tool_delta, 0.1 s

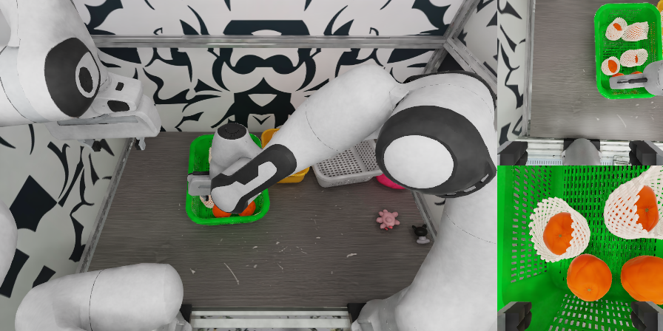R -82 730 447, -16 99 -5, 98 17 14, 78. L -269 418 381, 2 100 -1, 100 -2 4, 78. Camera 858, 0 79 62, 100 -1 0

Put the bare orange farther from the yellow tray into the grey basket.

R508494514501502500501 L498495495502501499501
